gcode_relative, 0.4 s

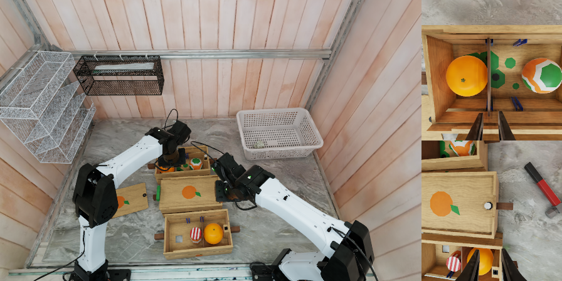R 231 -119 167, 35 19 -92, 10 -98 -16, 26. L 396 75 107, 29 2 -96, 8 -100 0, 15. Camera -119 -62 882, 63 -1 -77, -2 -100 0

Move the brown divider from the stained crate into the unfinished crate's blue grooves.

T1 G91 G1 X-0.3 Y0.4 Z-0.1 A0.1 B-0.1 C0.2 S26.5
T2 G91 G1 X0.4 Y0.1 Z-0.8 A-0.1 B0.2 C0.0 S15.0
